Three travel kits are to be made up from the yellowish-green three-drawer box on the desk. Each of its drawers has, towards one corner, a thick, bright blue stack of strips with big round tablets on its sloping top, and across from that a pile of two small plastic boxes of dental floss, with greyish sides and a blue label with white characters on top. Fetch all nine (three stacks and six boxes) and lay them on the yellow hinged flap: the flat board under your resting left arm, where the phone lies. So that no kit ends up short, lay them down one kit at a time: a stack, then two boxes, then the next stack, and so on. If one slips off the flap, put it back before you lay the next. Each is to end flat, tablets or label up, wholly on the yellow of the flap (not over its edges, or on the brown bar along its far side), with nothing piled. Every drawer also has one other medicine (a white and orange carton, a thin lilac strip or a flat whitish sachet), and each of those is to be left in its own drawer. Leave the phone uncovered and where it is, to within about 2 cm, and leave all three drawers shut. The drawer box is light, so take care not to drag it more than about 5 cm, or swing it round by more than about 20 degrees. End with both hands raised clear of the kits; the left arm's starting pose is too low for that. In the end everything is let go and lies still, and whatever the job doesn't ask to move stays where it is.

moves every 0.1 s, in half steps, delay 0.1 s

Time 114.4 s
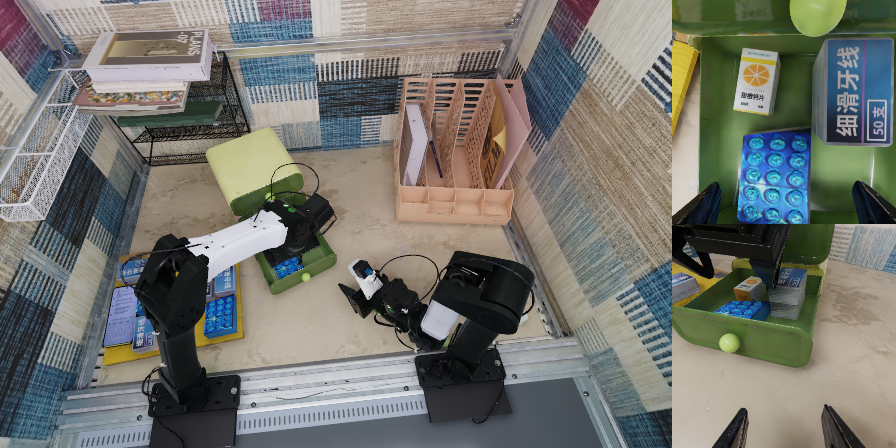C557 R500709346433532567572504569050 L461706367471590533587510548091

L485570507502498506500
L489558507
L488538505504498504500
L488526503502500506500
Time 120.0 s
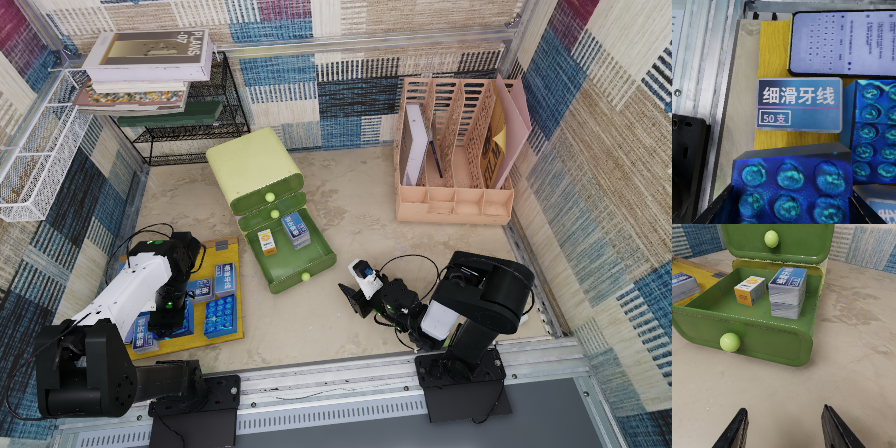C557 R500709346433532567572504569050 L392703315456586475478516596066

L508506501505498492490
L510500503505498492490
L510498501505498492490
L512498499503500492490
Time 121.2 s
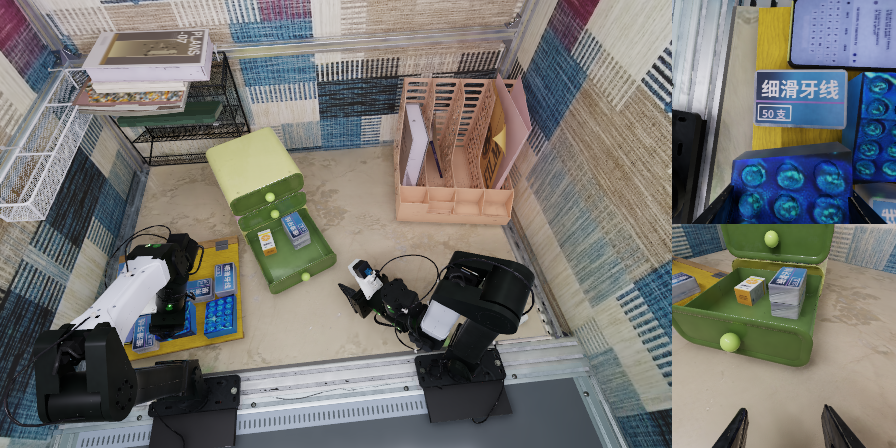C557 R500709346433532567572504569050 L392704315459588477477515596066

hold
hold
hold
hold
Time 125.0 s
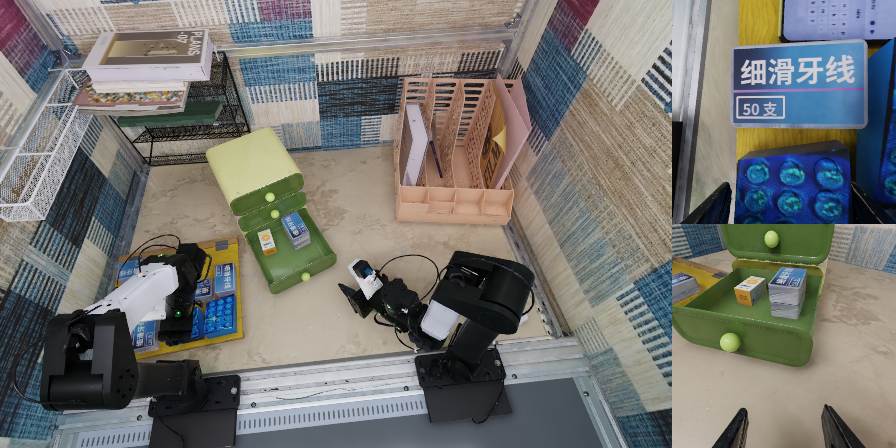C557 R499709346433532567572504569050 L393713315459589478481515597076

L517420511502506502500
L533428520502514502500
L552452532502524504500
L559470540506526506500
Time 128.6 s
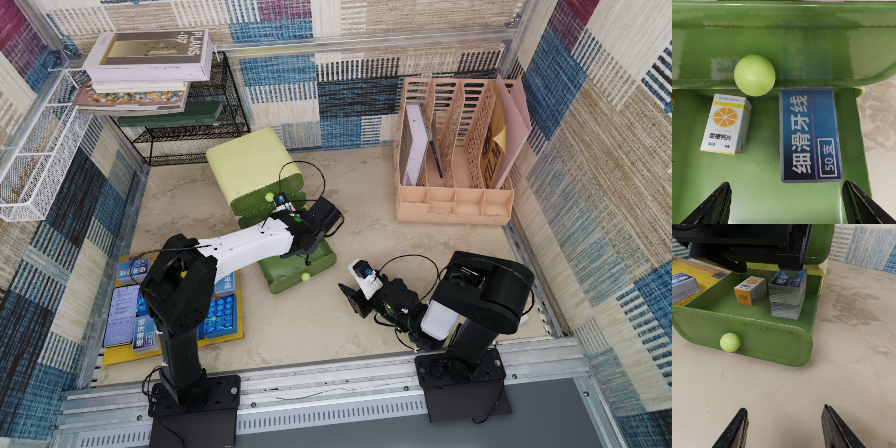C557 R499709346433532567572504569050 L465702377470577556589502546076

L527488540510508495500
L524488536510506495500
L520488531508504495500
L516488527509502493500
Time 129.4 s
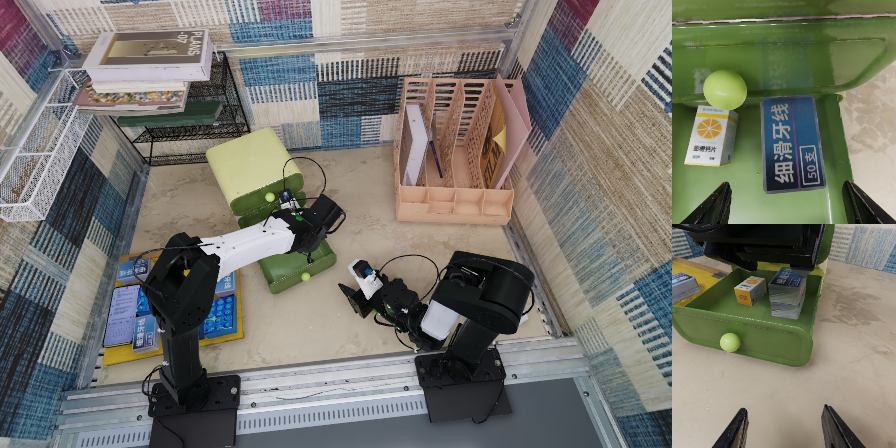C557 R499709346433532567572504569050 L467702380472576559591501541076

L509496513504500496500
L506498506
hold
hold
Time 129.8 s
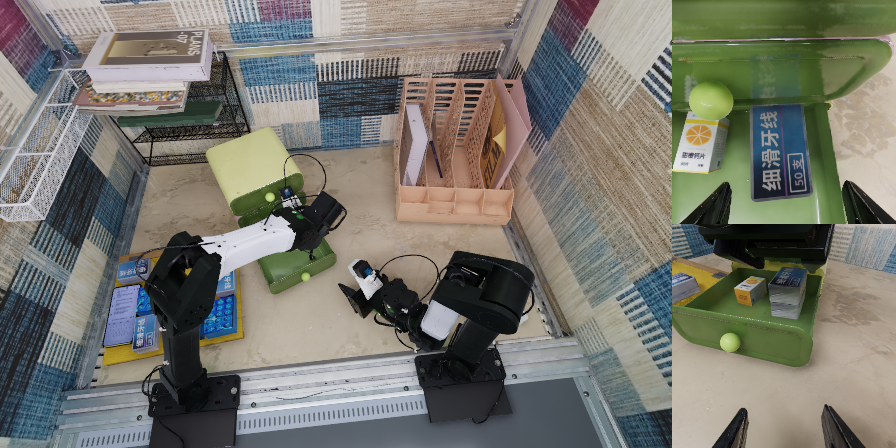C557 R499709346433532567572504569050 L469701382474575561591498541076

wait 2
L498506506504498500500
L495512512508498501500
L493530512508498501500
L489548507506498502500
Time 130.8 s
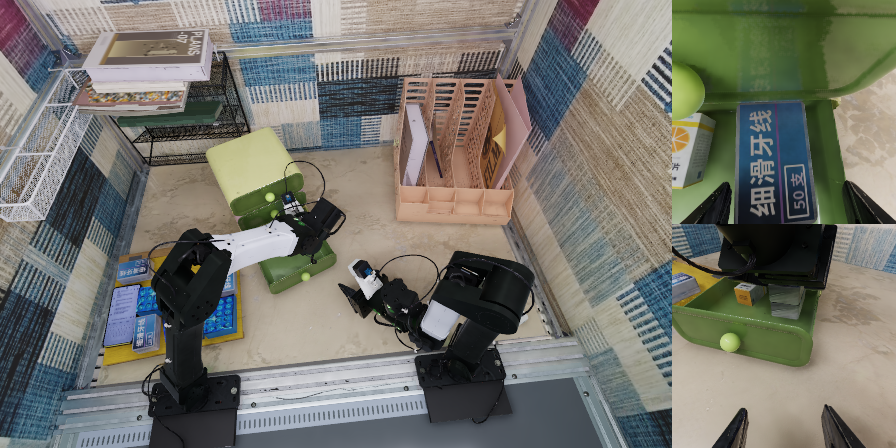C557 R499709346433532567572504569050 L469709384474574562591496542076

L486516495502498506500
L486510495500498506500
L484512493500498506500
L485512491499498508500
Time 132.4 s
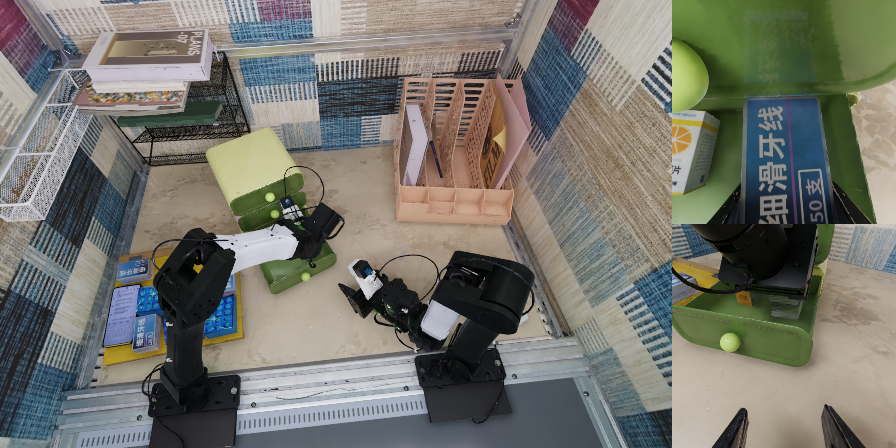C557 R499709346433532567572504569050 L467711384472573563591498542053

L514488471
L519462455498498500490
L524436441
L500416434498488498490
L474400438502478496490
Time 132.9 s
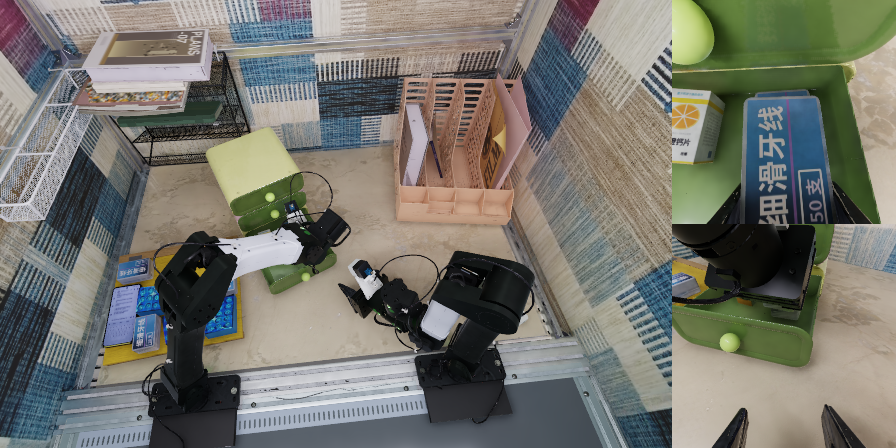C557 R499709346433532567572504569050 L469710378470574561591502541053

L441410448506468494490
L419434452508462495490
L413458454506464496490
L405478452504462498490
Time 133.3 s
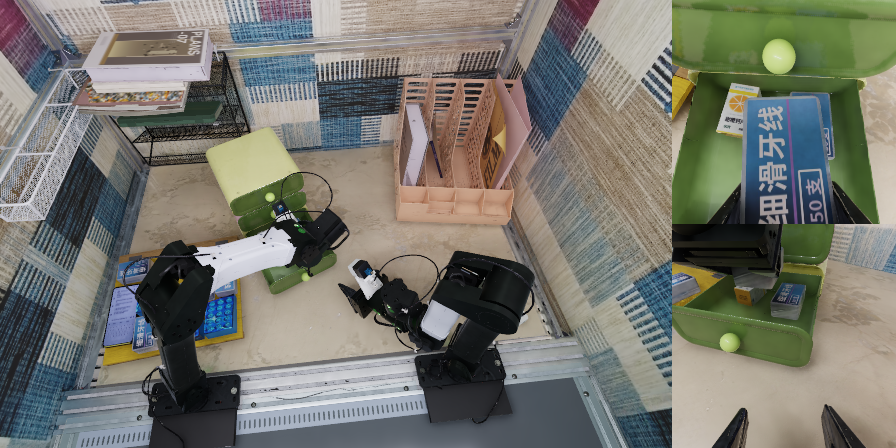C557 R499709346433532567572504569050 L463700370465573558585500552053

L401480455502462498490
L403478455504462498490
L403474455506462498490
L403476453506462498490
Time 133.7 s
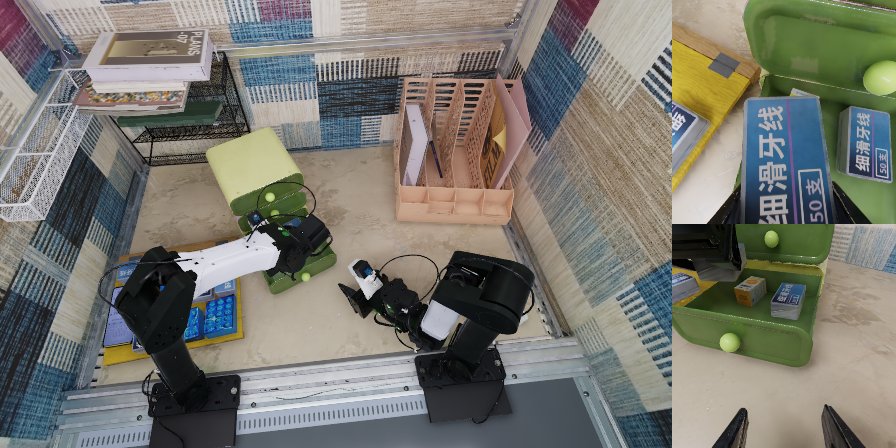C557 R499709346433532567572504569050 L449700364455573551575500566053

L403478453504462498490
L401480453504462498490
L403480451504462500490
L405482450504464500490
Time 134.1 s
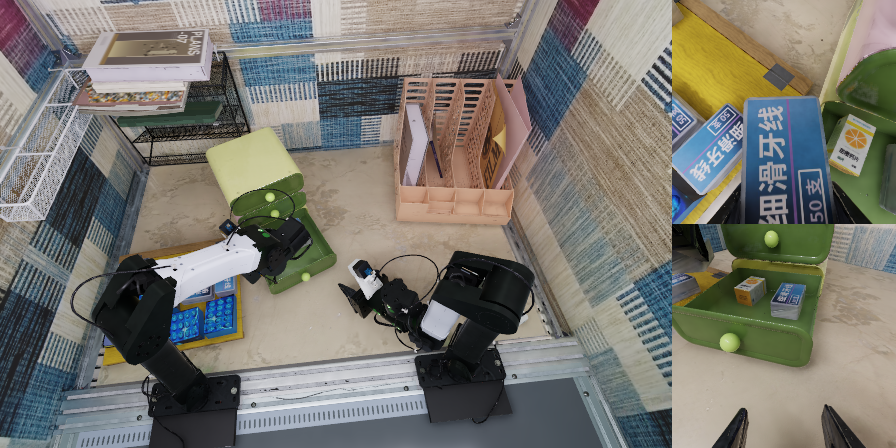C557 R499709346433532567572504569050 L435700358447573543562499578053

L405482450504464502490
L405482450502464502490
L405484450502466502490
L405484450502466502490
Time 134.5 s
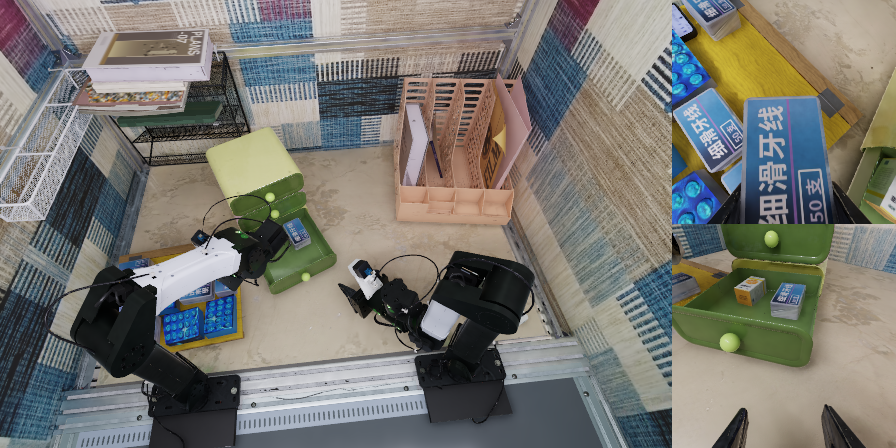C557 R499709346433532567572504569050 L421699352440573533547498588053

L405486450502466502490
L411486454502466502490
L410486462500464502490
L408488468500462502490
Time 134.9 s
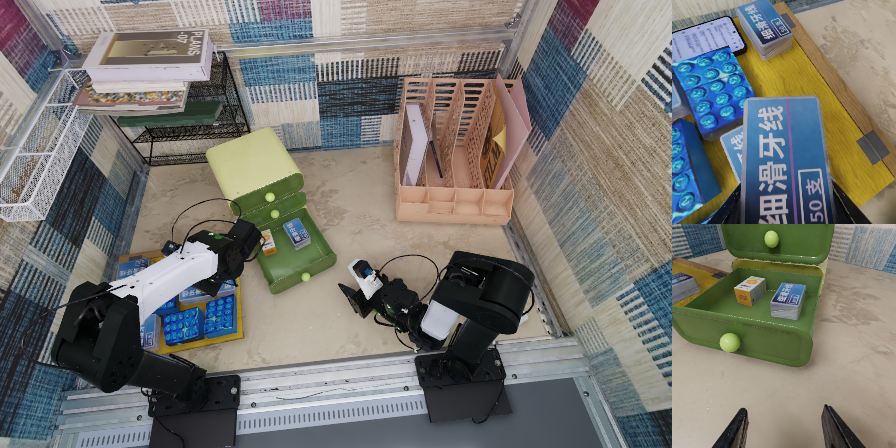C557 R499709346433532567572504569050 L406699346435573522530498595053

L426488473500468502490
L434488496500470502490
L437488518500470502490
L438488534500470500490
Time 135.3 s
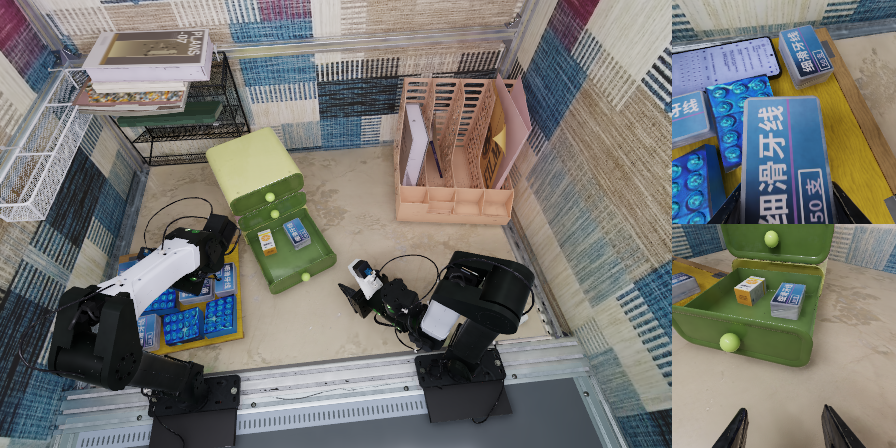C557 R499709346433532567572504569050 L394699343432573509511498599053

L447492547502472500490
L463494548502476500490
L473496544502478500490
L478494535502480500490
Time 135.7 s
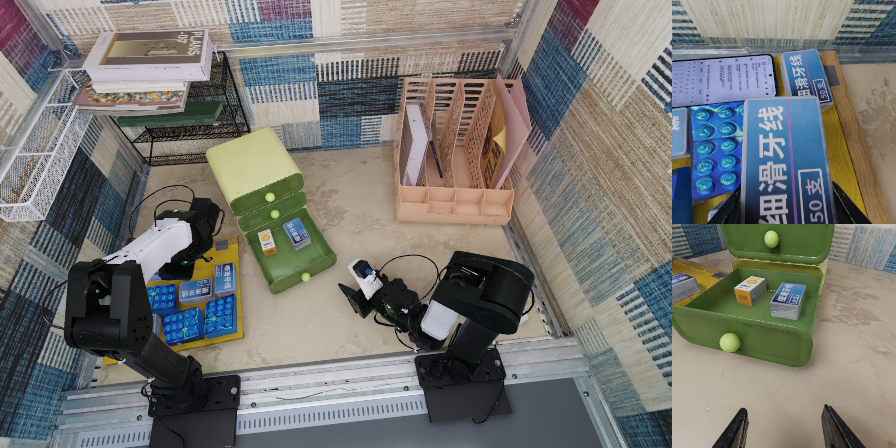C557 R499709346433532567572504569050 L385700351431572498496498600053

L485492517500484500490
L490496505498490500490
L494502498498494500490
L494506496
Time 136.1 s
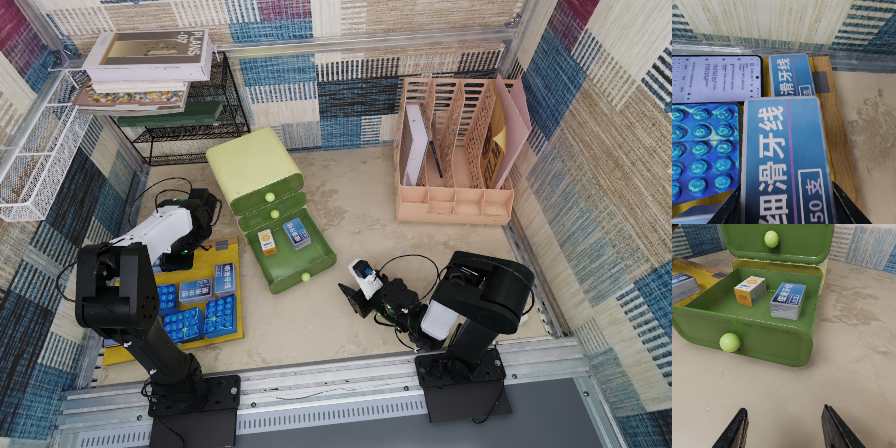C557 R499709346433532567572504569050 L383701355431572495490497599053

L494508500
L494510500
L494514500
L496512498
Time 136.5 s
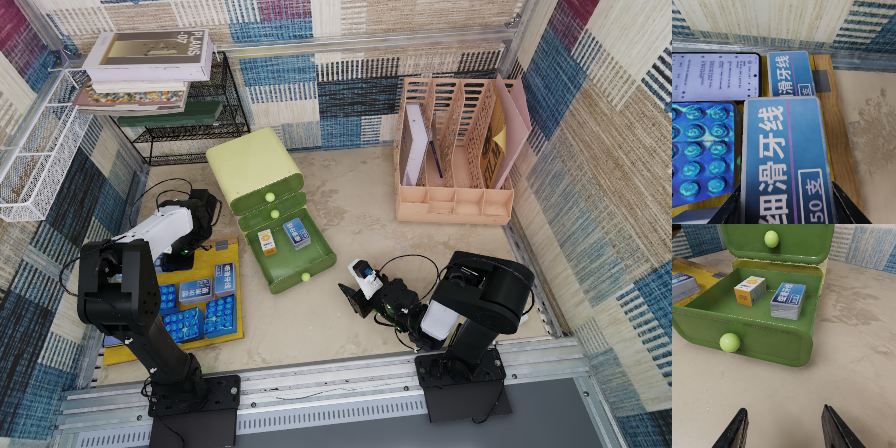C557 R499709346433532567572504569050 L382703356431572494489497599053

L496508494
L497504492
L497500490
L497500488
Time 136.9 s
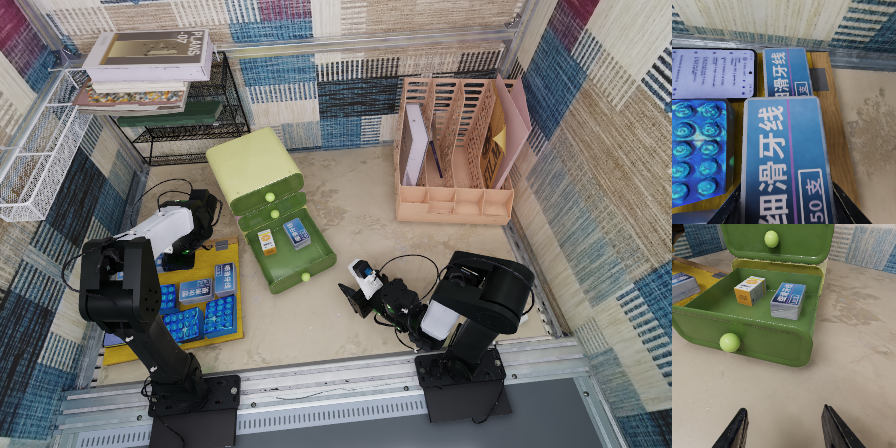C557 R499709346433532567572504569050 L382704357431572495488496599053

L499500488
L499500488
L499500488
L499500488
L499498490
L500498494
hold
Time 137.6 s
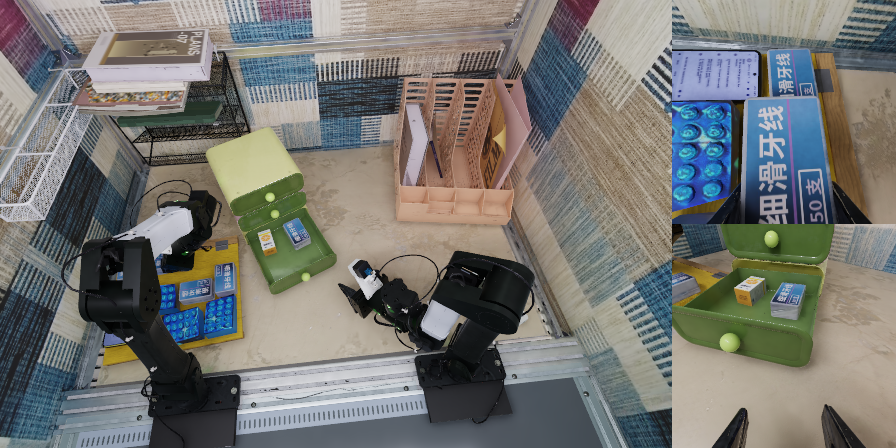C557 R499709346433532567572504569050 L382704356431572493488498599053

hold
hold
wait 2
L501510508504496500490
L501524512504494500490
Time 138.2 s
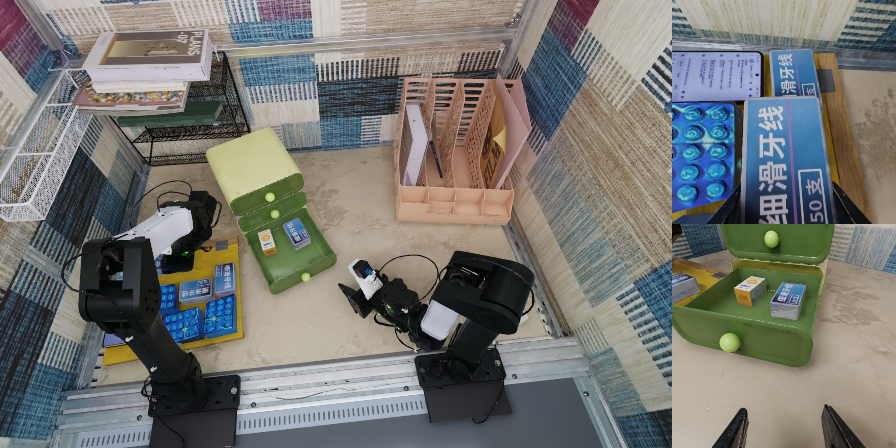C557 R499709346433532567572504569050 L382704356431572493488499599053

L505540520504494500490
L506550526
L508548531
L512546533506500498490
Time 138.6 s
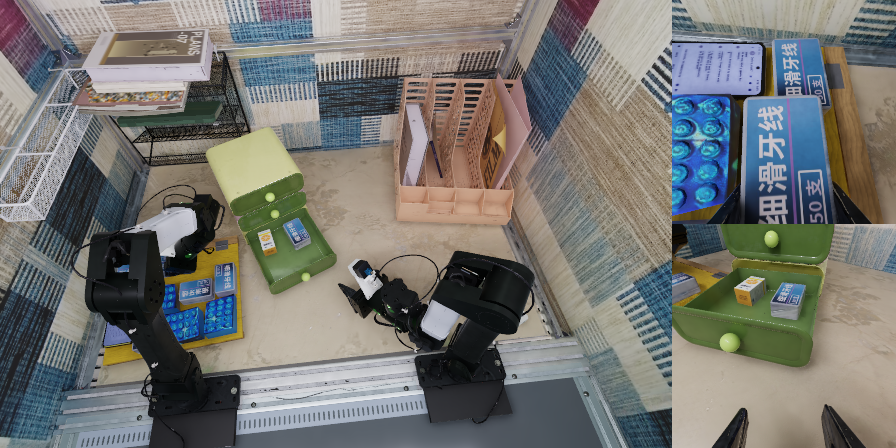C557 R499709346433532567572504569050 L382708356431571490485500599053

L514544531506500494490
L516540527507500490490
L514526523507500490490
L513512519506500494490
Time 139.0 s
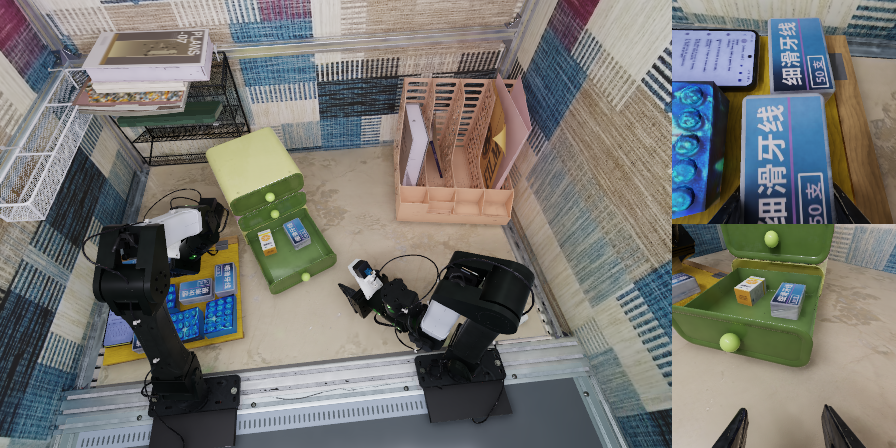C557 R499709346433532567572504569050 L381714358430570489485501599053

L511508515506500494490
L509508515504500496490
L509508515504500496490
L509508515504502496490
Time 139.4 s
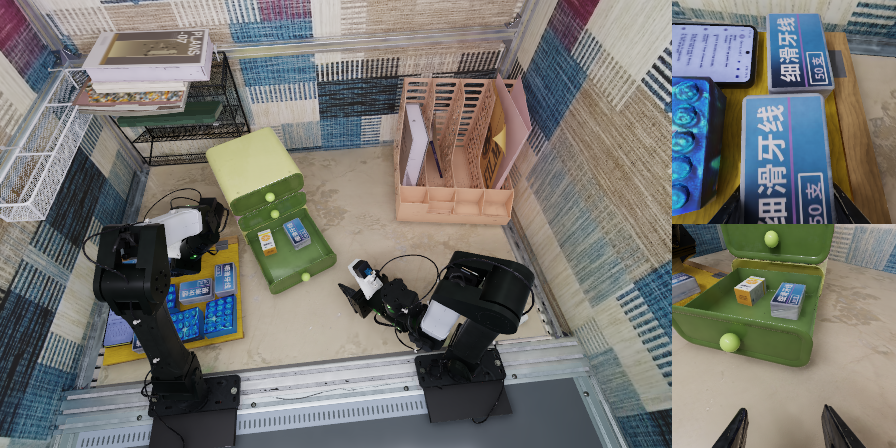C557 R499709346433532567572504569050 L382714358430571489485500599053

L509506515504502496490
L507502513
L507500511504502496514
L504502506502500498511
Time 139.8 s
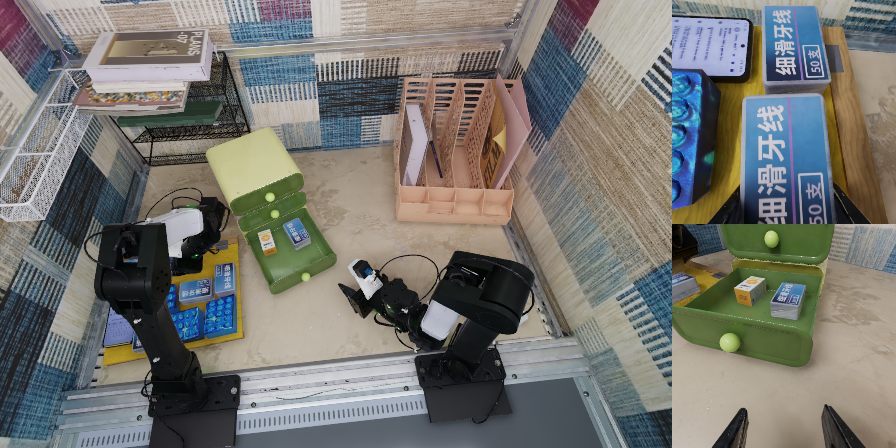C557 R499709346433532567572504569050 L383715359431572490485499599053

L502502502500500498510
hold
hold
L498500496
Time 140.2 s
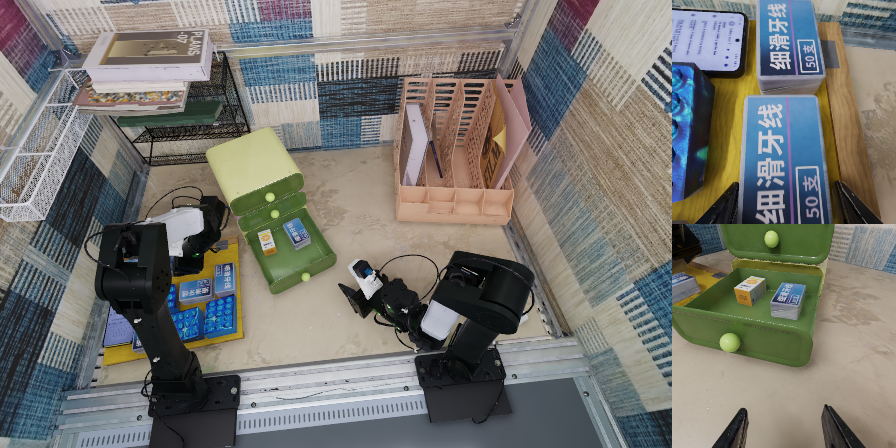C557 R499709346433532567572504569050 L383715360432572491485498599063

L498482494
L499464490496500502500
L501438488
L501414488
L512398471500510500500
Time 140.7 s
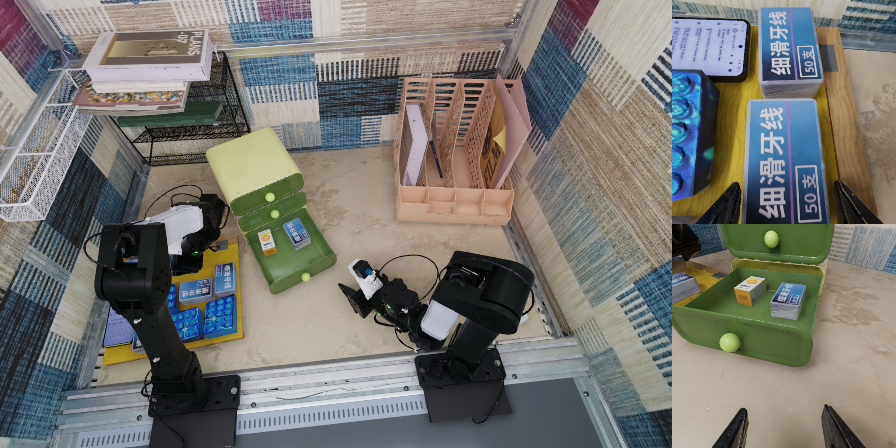C557 R499709346433532567572504569050 L383712360432572490485500599063

L521392449500520500500
L541400421496532500500
L553418399492542501500
L566444414488546501500
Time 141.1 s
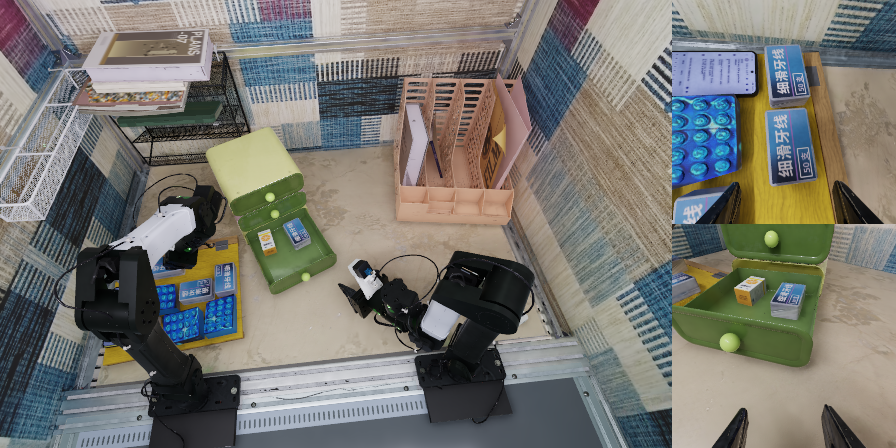C557 R499709346433532567572504569050 L388696355432573501495494600063

L572462437490548501500
L553480463490536501500
L553496486490532503513
L556504502492532501513
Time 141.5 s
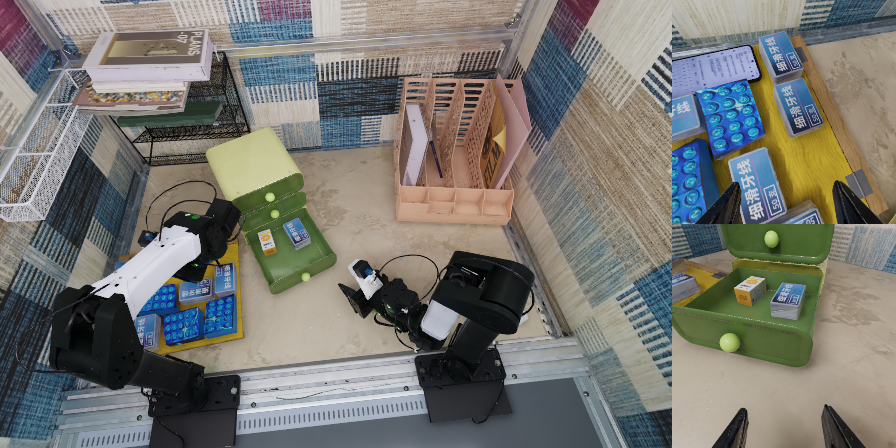C557 R499709346433532567572504569050 L400689348434573516519495598066

L561506510494532502507
L567510523496532502500
L568512535498530502500
L575510545500532500500
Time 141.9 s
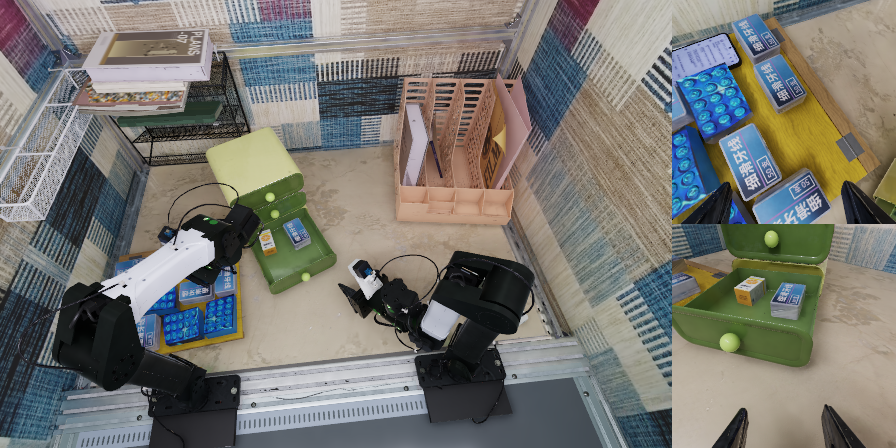C557 R499709346433532567572504569050 L411691350437573525535499594076

L555502540504524498500
L557502540504524498500
L561504542502528498500
L577508551502532498500
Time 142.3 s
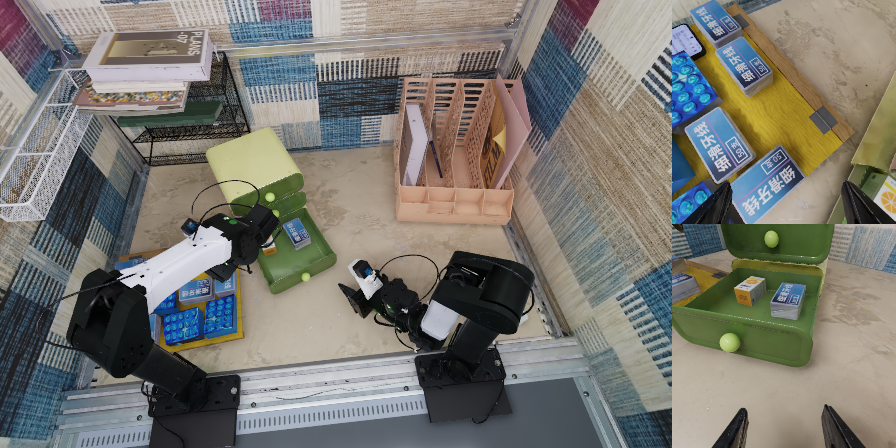C557 R499709346433532567572504569050 L421693356441574533548499588076

L561504542502526498500
L561504542502526498500
L567504545502528498500
L579506551502532498500
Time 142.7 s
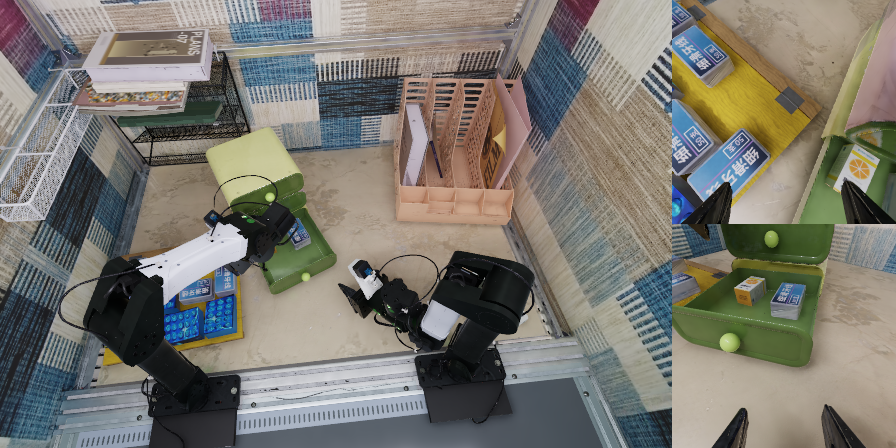C557 R499709346433532567572504569050 L431695362446574540560500580076

L565504542502528496500
L565504542502528496500
L569504545504530498500
L585506554504534498500
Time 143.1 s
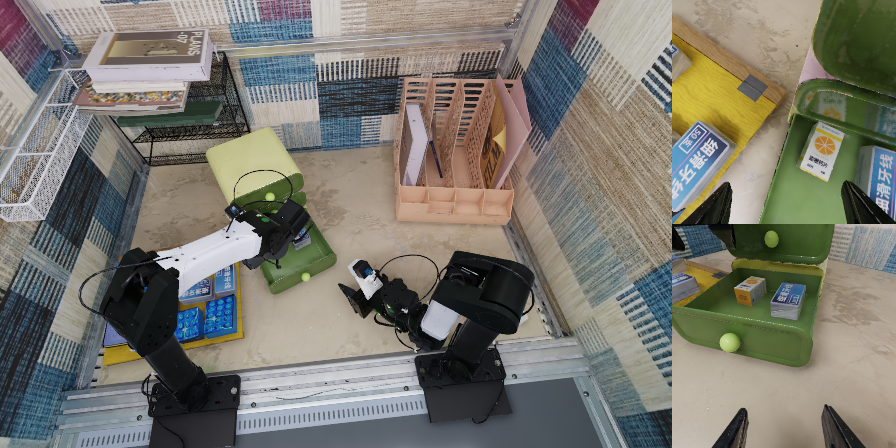C557 R499709346433532567572504569050 L441697368453575546570500571076

L569504545504528498500
L567502545504528496500
L563500542504526496500
L567502543502526496500
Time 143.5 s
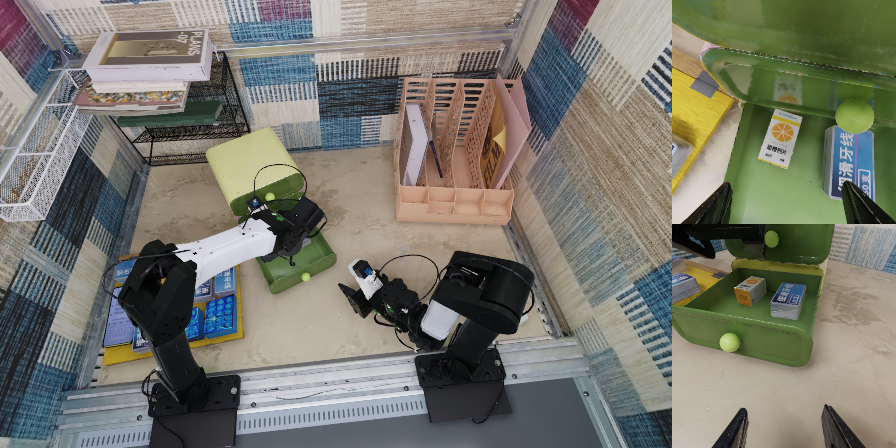C557 R499709346433532567572504569050 L452699374460575552579500561076

L563502540502524496500
L550500533504520496500
L540498527504518496500
L534496524504514498500
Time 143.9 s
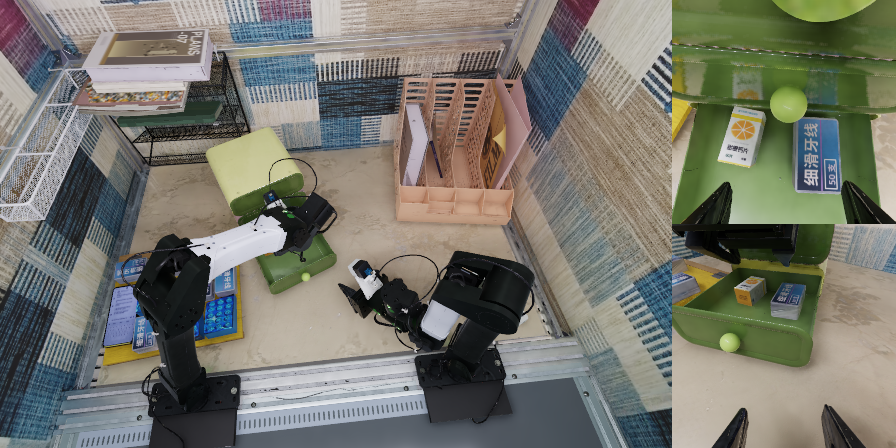C557 R499709346433532567572504569050 L460700378466576556585500552076

L533494522504512498500
L531494522504512496500
L529494520504510496500
L527494520504510496500
